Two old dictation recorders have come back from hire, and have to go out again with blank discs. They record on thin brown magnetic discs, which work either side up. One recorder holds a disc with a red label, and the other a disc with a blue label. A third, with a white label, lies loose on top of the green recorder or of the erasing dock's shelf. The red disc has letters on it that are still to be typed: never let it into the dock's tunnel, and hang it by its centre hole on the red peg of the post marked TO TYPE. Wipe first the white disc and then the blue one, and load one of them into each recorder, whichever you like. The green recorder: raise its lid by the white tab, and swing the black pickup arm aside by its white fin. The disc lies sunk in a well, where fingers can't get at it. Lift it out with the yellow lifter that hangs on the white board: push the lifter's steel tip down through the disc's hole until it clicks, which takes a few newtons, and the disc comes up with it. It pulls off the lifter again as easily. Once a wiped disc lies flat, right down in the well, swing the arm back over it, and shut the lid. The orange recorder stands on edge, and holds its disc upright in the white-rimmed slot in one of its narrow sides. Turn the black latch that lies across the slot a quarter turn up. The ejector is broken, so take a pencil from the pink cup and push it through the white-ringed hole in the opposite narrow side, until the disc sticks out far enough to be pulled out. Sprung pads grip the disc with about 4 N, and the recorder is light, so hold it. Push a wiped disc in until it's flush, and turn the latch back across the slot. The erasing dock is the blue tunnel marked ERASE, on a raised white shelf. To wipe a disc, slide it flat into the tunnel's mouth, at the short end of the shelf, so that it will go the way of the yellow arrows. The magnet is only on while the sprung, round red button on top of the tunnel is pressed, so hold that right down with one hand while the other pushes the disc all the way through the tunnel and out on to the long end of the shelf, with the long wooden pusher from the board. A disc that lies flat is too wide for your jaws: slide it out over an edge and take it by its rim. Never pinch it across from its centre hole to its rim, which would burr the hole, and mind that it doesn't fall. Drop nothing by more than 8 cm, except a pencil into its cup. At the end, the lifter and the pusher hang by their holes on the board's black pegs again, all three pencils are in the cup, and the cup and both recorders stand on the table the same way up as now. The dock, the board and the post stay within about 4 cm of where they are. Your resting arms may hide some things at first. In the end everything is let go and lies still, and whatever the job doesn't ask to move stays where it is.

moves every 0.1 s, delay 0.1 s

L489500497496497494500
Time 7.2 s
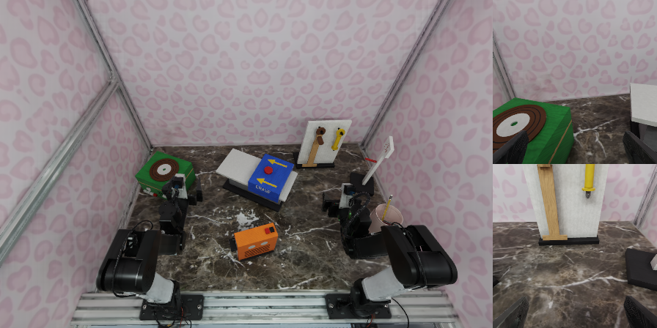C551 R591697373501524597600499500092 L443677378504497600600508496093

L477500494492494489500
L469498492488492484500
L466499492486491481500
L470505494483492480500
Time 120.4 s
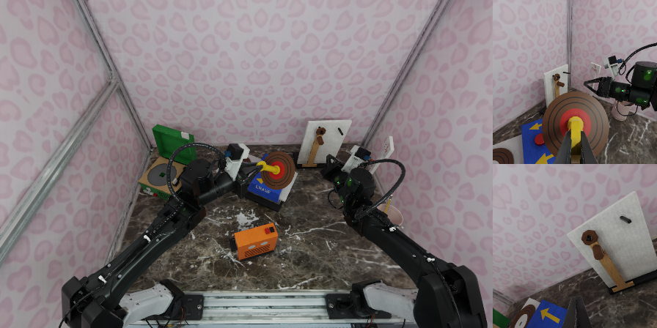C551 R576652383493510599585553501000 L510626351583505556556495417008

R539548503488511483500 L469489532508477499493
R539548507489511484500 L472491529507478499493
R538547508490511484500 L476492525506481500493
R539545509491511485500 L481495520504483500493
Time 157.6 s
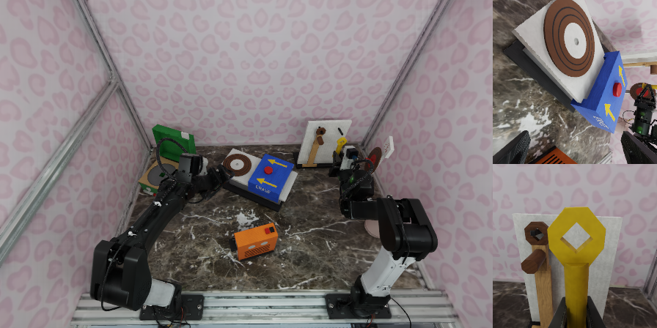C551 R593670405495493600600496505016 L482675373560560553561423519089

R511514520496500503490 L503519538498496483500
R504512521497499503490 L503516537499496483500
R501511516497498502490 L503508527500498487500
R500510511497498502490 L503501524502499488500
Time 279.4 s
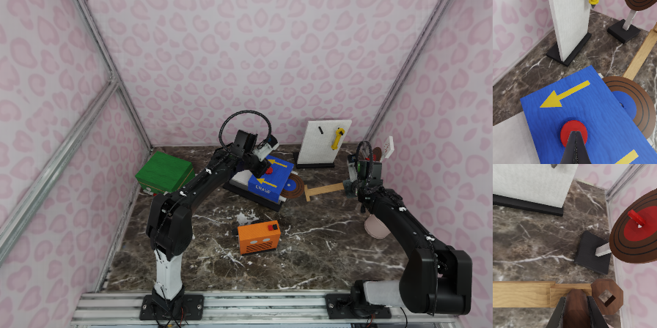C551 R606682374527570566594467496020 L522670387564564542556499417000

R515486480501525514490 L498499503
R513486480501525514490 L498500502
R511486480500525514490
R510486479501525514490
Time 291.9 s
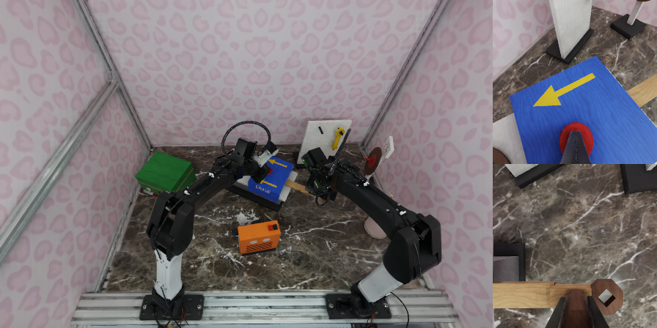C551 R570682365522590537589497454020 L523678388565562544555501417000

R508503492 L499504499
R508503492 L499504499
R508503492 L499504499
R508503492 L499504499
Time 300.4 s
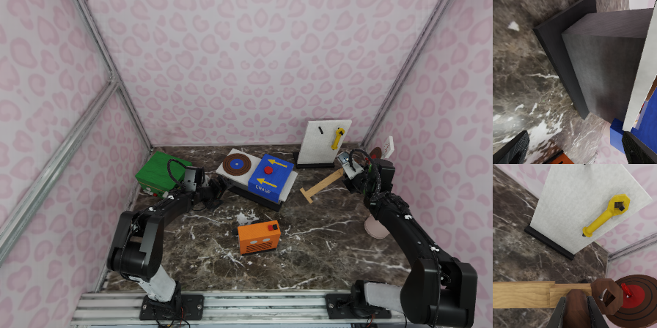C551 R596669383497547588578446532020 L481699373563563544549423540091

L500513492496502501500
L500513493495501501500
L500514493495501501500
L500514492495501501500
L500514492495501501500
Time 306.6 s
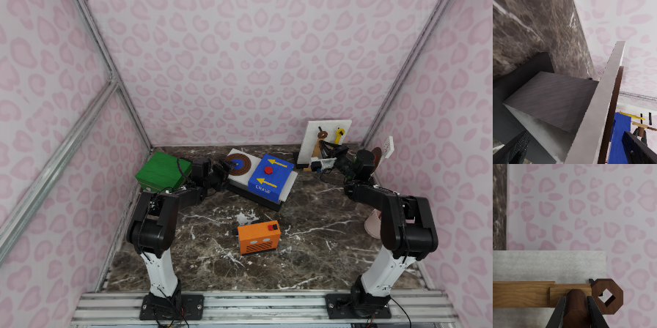C551 R575664411453502588500400502020 L485697398559544567531410532091

R503499503500503501490 L497512496
R504497503 L497509495
R504499502500503501490 L497509494
R504499504 L491510489
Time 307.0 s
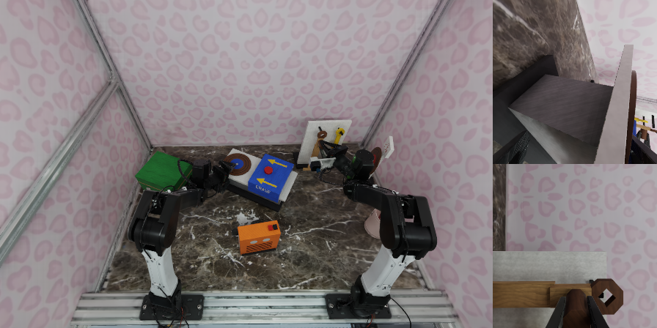C551 R575664411453502588500400502020 L484698399559544568530410531091

R503500505 L486509484
R502500506 L483509479496500500500
R502501505 L480509475495500501500
R501501505 L479509475495500501500
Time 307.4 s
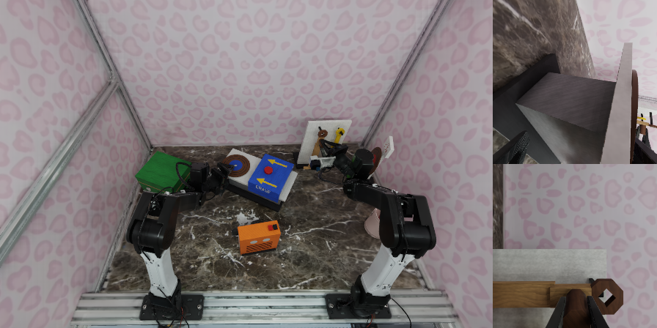C551 R576663412454502589500400502020 L482698396559542569529409530091

R501501505 L480509474495500502500
R501501507 L481509474495501502500
R501501507 L481509474495501502500
R500502507 L486509480496501502500
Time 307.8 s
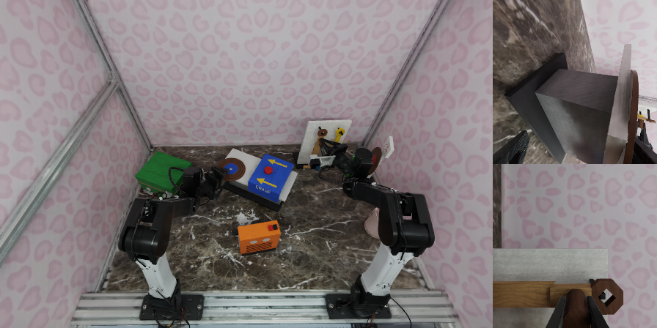C551 R576663414454501589500400501020 L477698391559542569528409531092

R500503507 L491509485496501502500
R500503505 L496498489496501502500
R500502502 L496488489496502502500
R500502501 L496482490498502500500
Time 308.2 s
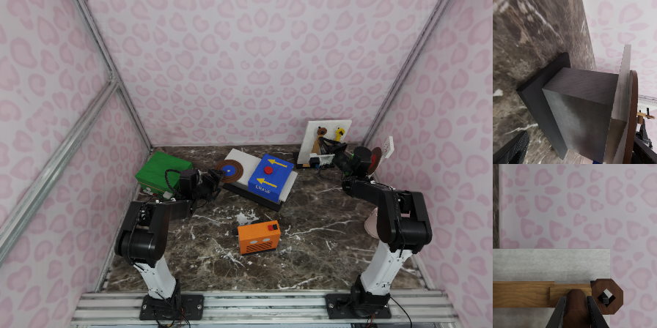C551 R576664416455501589500400501020 L475698388558543569529410532092

R501502500 L497477493502501498500
R501502500 L498475497507501495500
R501502500 L499476498509502493500
R501502500 L499477498511502491500
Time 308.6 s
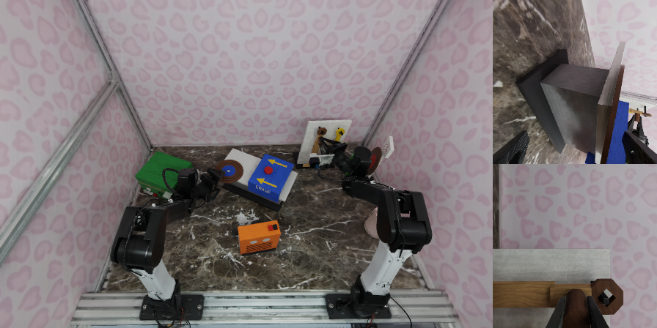C551 R576664416455501589500400501020 L475695387560541569527409531092

R501502500 L499476499513501490500
R500502500 L500474499514501490500
R500502500 L500475500514502489500
R500502500 L500476501514502489500
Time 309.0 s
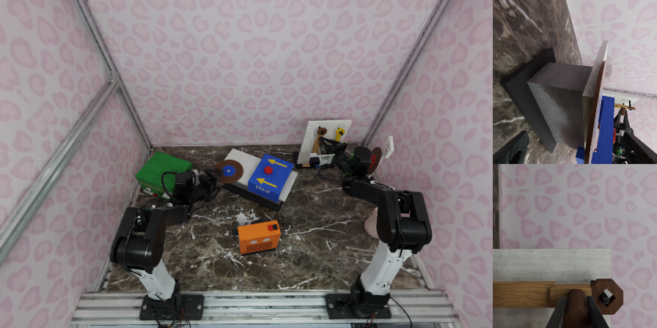C551 R576664416455501589500400501020 L475691386562530572520405523092

R500502500 L500479501513502490500
L500483499510502493500
L499481499510501493500
L499481499511501492500
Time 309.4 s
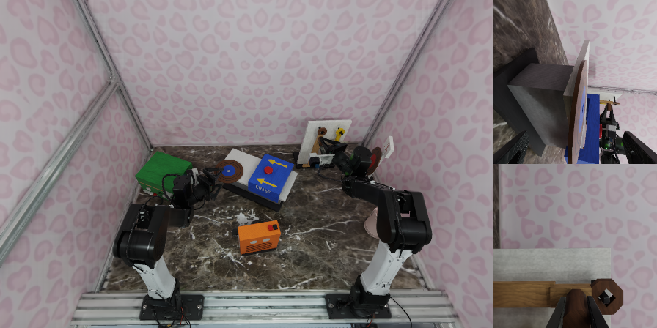C551 R576664416455501589501400502020 L475688387564518574511402513092

L498487499508501493500
L498487499509501493500
L498484498510501492500
L498485498509501494500
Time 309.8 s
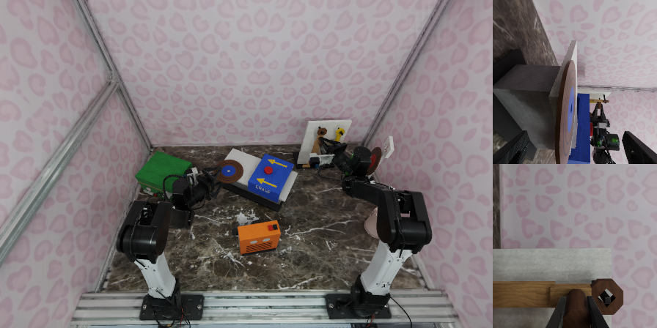C551 R576664416455502589501400502020 L475685387565506576504400505092

L498488498506501496500
L498489498505501498500
L498493498503501499500
L498496498
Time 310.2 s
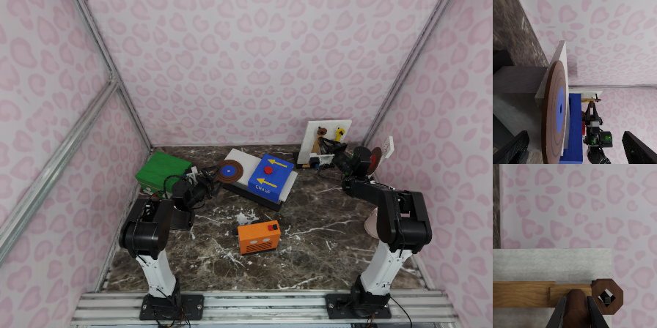C551 R576664416455502589501400502020 L475682387565501576501400501092

L498498498
L498499498
L499499498
hold
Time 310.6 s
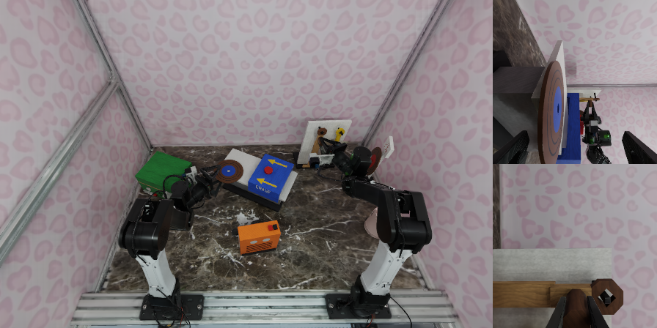C551 R576664416455502589501400502020 L475682387566500575500400500092

hold
hold
hold
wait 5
R500502502 L499505500501500500460
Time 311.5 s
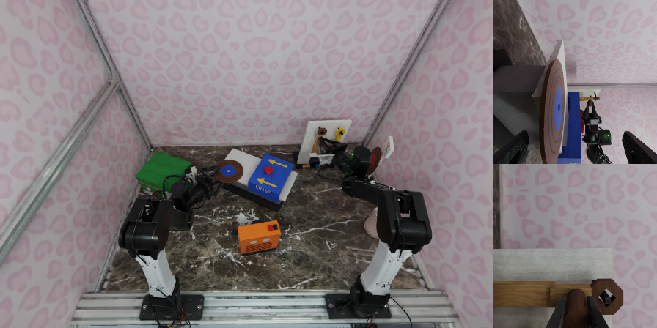C551 R576664416455502589501400502020 L475682387566500575500400500092

R500503505 L499511500501500500460
R499504507 L498517500501500500460
R499501508 L498524501499500501477
R500500506 L499518501499500501487
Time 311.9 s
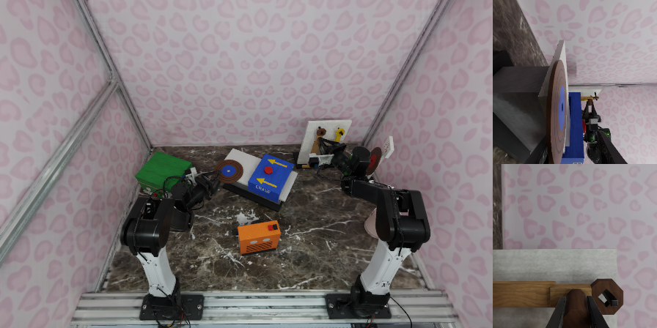C551 R576665417455502589501400503020 L474686387566500575500400500032

R500500503 L500510500
L501504500
L501505500
R500499502500501500519 L501506500
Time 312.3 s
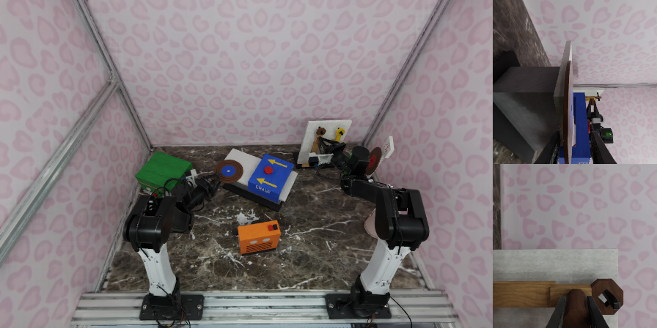C551 R576666418455502589501400502020 L474686386566500575500400499031

R500500502500501500519 L501507501
R500499502500501500514 L501507501
L501506500
R501498501
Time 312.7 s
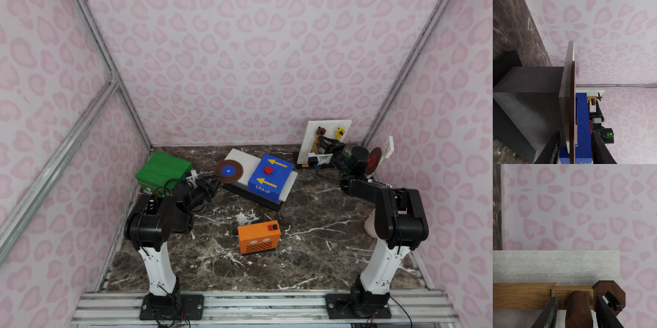C551 R575666418455502589501400503037 L474688387566501575500400500031

hold
L500500500501500500469
L500500500500500500469
L500500500500500500489
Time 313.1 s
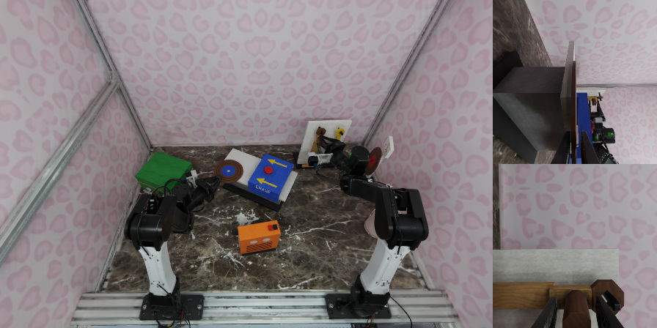C551 R576666418456502590501400502037 L474688387566500575501400500007

hold
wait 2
R502500485 L497490495
R503501470 L493480490500501501497
R504501463 L492476488
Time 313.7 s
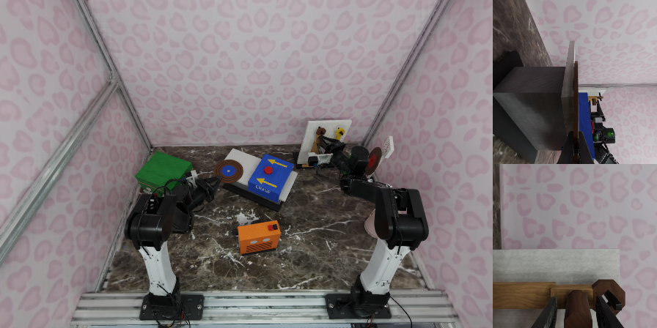C551 R576667417456503590501400503037 L474688386566501575501400500004

R499494460499499500500 L487472479503503505497
R493496462494498500500 L485476471505505508497
R489496463493497500500 L485482466504506511497
R483497464488496500509 L486486462506507514497
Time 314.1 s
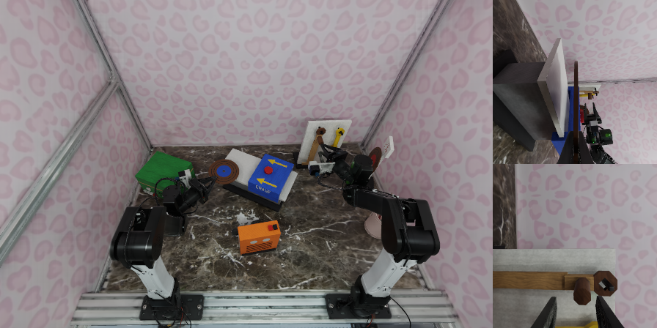C551 R575666406456506590501400507038 L469680379567501574506400497004

R478503464483496500509 L488490459508509516497
R480509470482496500500 L491496465506509514497
R480514467478497500505 L493502467506509516497
R480519464474498500505 L495506468507510518497
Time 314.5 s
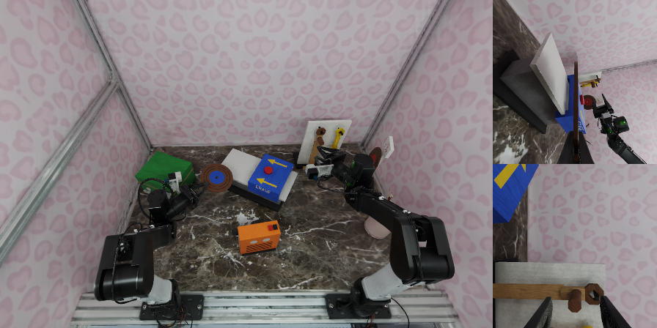C551 R568663397452515586500402517047 L464675369571505571520403487004

R485516471479499500500 L497506474505508514497
R484508469480498501506 L498509477507509515497
R484506467478499501506 L500514478507509517497
R487504472483499501500 L499512483506507513497
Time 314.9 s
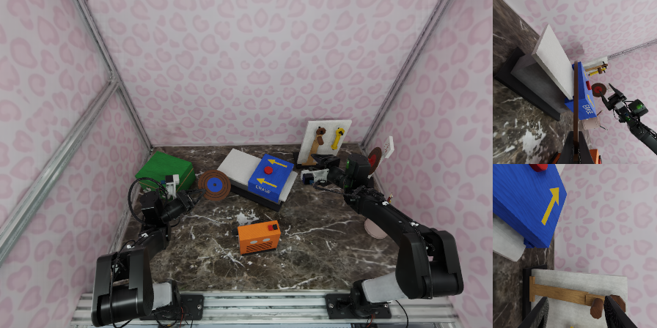C551 R562667389450533580499407538055 L462677362574511566533408478004

R484502468482498501505 L500511483507508515497
R483505464479498500505 L501514483509509517497
R486504470482499500500 L501510486507508514497
R484502466481498500505 L501508486509509515497
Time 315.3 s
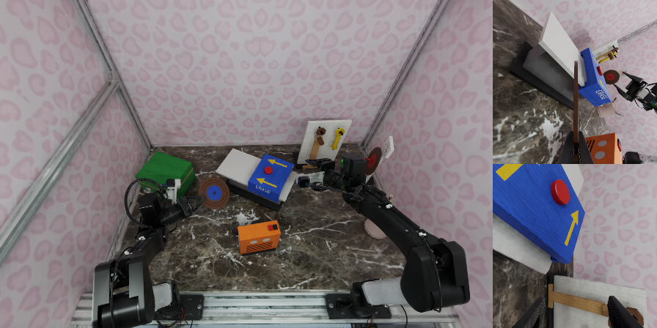C551 R555667381448547571497415553061 L461682357576519562545416470004

R485504462478499500505 L500507486510510517497
R487503468482499500500 L500502490509508513497
R486502464481499500506 L500502488510509514497
R486504460479499500506 L501504485511511516497
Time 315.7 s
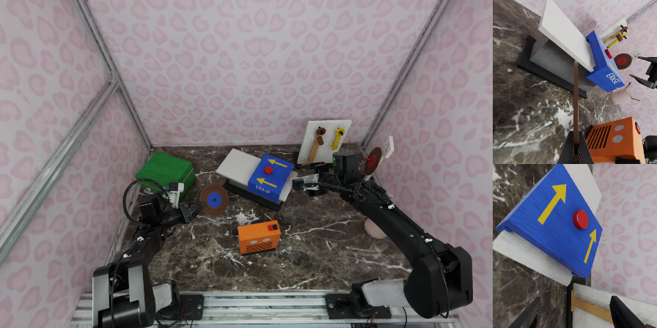C551 R549668372446559561495426567066 L461687354577526558555426461004

R488502466482499500500 L500501487509509513497
R487501463481499500505 L500501485510511514497
R486503460478499499505 L500503483510512515497
R488503466482499500500 L500500486508510512497
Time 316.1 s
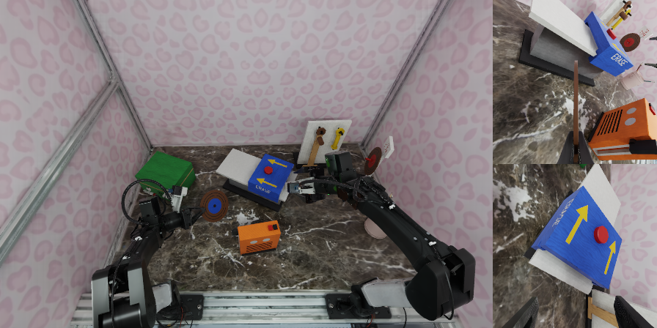C551 R543668364446568549493438578074 L461690350578533553560438450004

R487506464480499499500 L500500483508512513497
R486512461476499498500 L499501480509513514497
R488510467480498498500 L498499484507510511497
R487510464479498498500 L499500481508512512497
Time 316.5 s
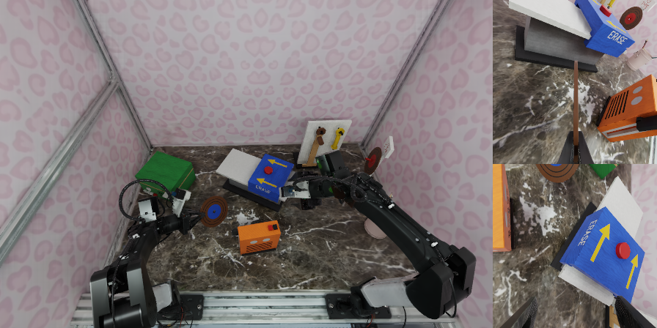C551 R536668353445577533489454588075 L461692345579540547562453437004

R486513460477498498500 L499500477508514513497
R487510466480498499500 L499498482507511510497
R486514465479498499500 L499497479507513510497
R485517463478498498500 L500498474508515510497
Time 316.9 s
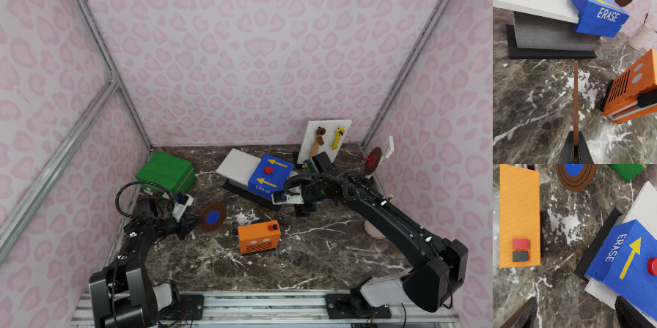C551 R533671345448583520487469594075 L460693340579546542558466426004

R482522461477497498500 L501496471510518511497
R483524463478497499500 L503497468510520511497
R487522470482498500500 L505500464509521511497
R490522473484498500500 L506502463509522510497
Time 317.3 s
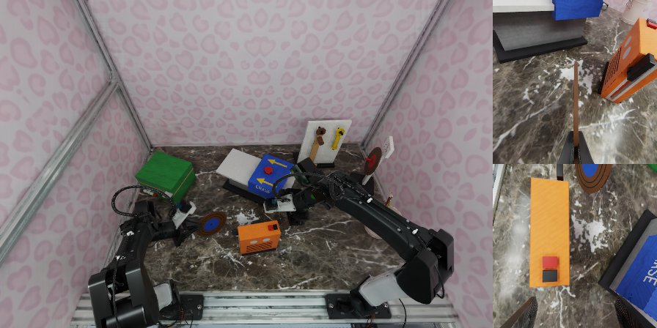C551 R527677337450587504483485597075 L460694334579551534547484413004

R493520476486498500500 L507504462508522509497
R495517480488499500500 L508504464506521507497
R497513484490499501500 L508504467504518505497
R498509486492499501500 L512502473501513502497
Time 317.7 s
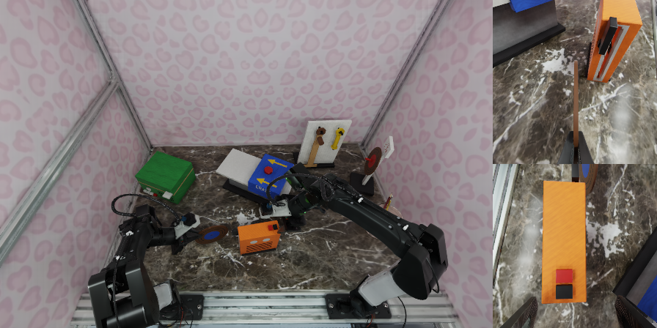C551 R525681334452587498482492598075 L460696327579556525531498405004

R499508488493499501500 L516501477498509500497
R499507488493499501500 L518499481496506498497
R499506489493498501500 L513497486496503498497
R499506489494498501500 L510497489495501498497
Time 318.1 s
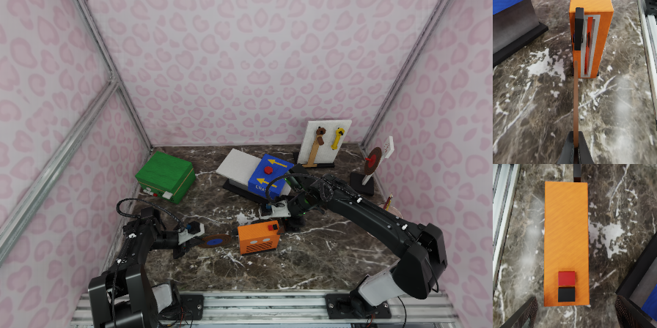C551 R525682333452588497483494598075 L464698323579558519520505402004

R500506489494498502500 L511497490495500498497
R500504490495499501500 L513497488495501498497
R501502493496499501500 L513498489495501498497
R500499496 L510498490494500497497
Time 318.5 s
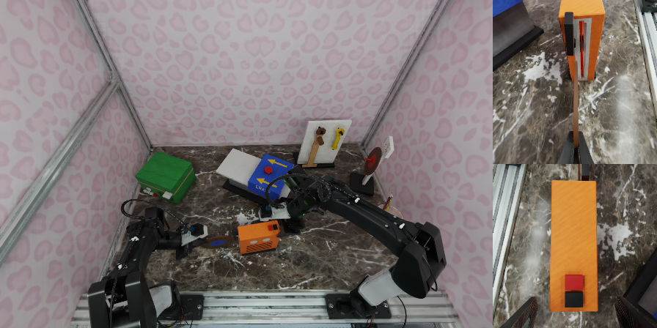C551 R524683331451587493482497598075 L466698322579558518517507402004

R501500497 L507498491493499497497
L504497491493498497497
L504497491493498497497
L504497491493498497497
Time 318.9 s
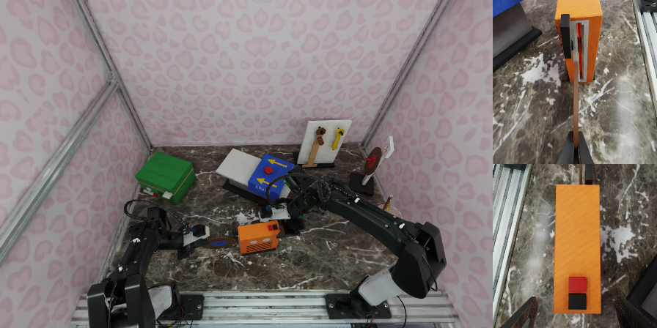C551 R524683331450586491481499598075 L467698322579558517516507402004

L504497491493498497497
L504497491494499497497
L504497492495499498497
L503498494496500498497
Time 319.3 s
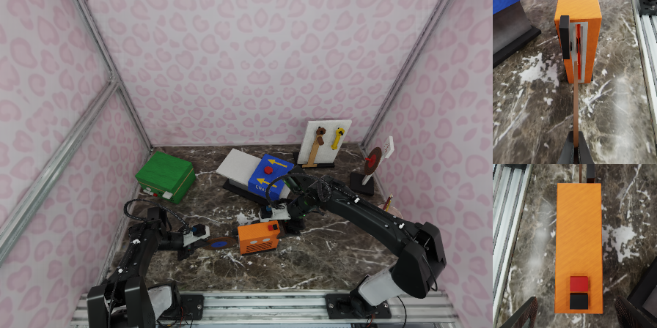C551 R524683330451586491481499598075 L467698321580558517518504402004

L502498497
hold
hold
L500499502
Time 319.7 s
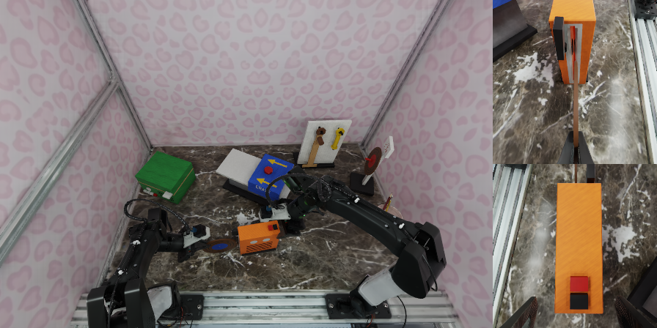C551 R524683330451586491481500598075 L468698319580558515518500402004

L500498502
L500498502
L500498502
L500499502
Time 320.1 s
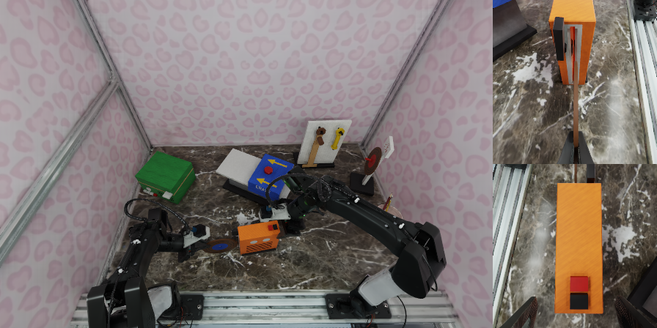C551 R524683330451586491481500598075 L468698319580558514518499402004

L500499502
L500499502
L499499502
R496506500501500500494 L499499502
R491513500501500500494 L499499502
R491511501
R488512502501501500492
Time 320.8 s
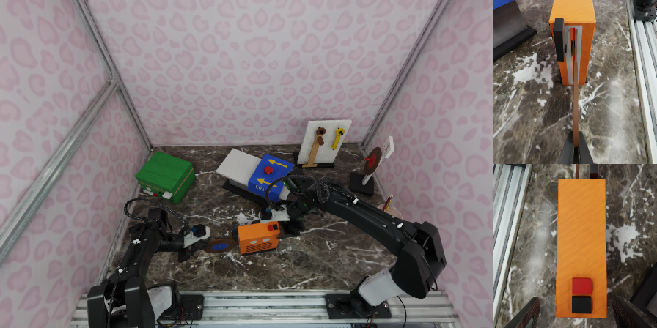C551 R524686329451587490480500598070 L468698319581557514518500402004

R487513504501502500492
R487516504
R490514504
R491513504
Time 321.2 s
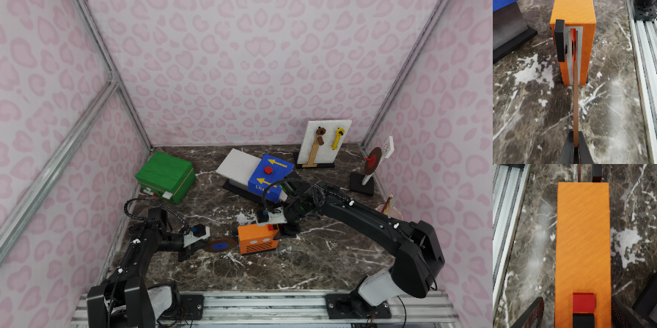C551 R521688329450586491481499598062 L468697320581557515518500402004

R491512504
R491513503
R490514503
R491515503
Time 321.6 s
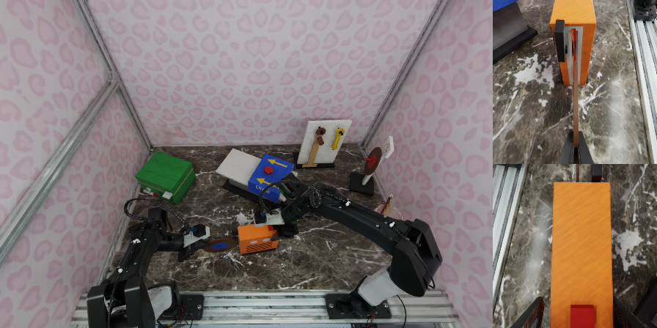C551 R520690329450586491481499598062 L468697320581557515518500402004

R491513503
R493510503
R495508504
R496507503
